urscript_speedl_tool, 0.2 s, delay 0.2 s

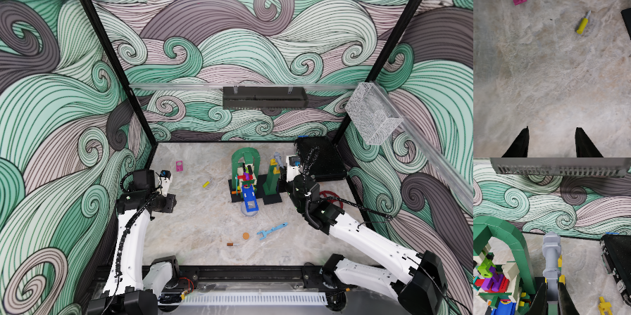R 183 608 453, -18 23 96, 98 1 18, 10. L -267 698 357, 6 89 46, 99 0 -13, 45. Camera 887, 0 76 64, 100 0 0

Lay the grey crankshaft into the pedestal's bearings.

speedl(in_tool([0.005, -0.003, -0.002, 0.01, 0.00, 0.00]), a=5) # right
rq_move(255) # right
speedl(in_tool([0.000, 0.000, 0.000, 0.00, 0.00, 0.00]), a=5) # left
rq_move(129) # left
